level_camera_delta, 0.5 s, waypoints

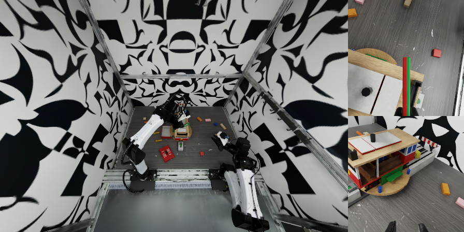R 299 663 325, -59 32 74, 73 -20 66, 20. L 67 619 397, 64 77 7, 28 -14 -95, 5. Camera 904, 1 78 62, 100 -1 0

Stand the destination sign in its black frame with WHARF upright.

R536501509473520508501 L484529483513538530495
